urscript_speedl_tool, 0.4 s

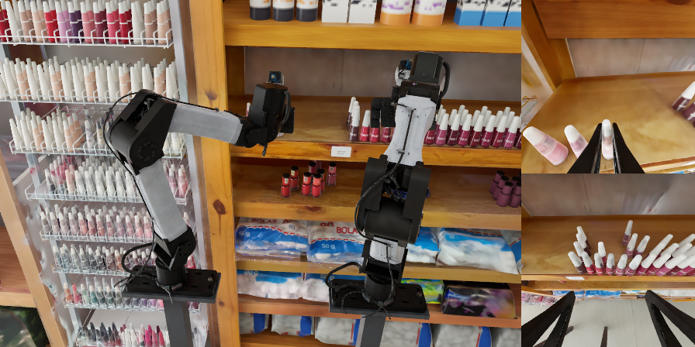R 321 430 947, 5 53 85, 100 2 -7, 95. L 48 464 1065, 19 18 97, 98 0 -19, 15. Camera 749, 0 53 85, 100 0 0

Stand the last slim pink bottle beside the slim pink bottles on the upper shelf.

speedl(in_tool([0.000, 0.000, 0.000, 0.00, 0.00, 0.00]), a=5) # right
rq_move(0) # right
speedl(in_tool([0.000, 0.000, 0.000, 0.00, 0.00, 0.00]), a=5) # left
rq_move(166) # left
